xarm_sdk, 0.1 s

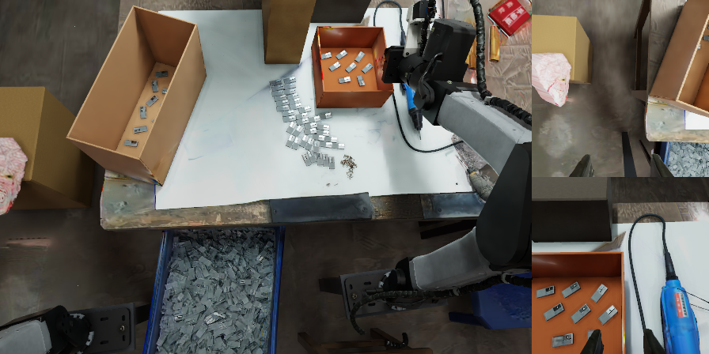R 477 -378 114, 79 -6 -61, -8 -100 0, 31. L 284 343 289, 45 -2 -90, -4 -100 1, 44. Camera 61 -12 727, 27 -9 -96, -12 -99 6
right.set_servo_cartesian([476.6, -377.8, 114.2, -180.0, -52.8, -4.7])
right.set_gripper_position(282)
left.set_servo_cartesian([284.3, 343.3, 289.1, 179.4, -26.5, -1.8])
left.set_gripper_position(399)

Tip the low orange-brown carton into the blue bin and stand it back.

right.set_servo_cartesian([484.0, -380.8, 89.2, -180.9, -54.1, -3.9])
right.set_gripper_position(275)
left.set_servo_cartesian([298.3, 305.2, 282.0, 178.5, -31.3, -4.6])
left.set_gripper_position(271)
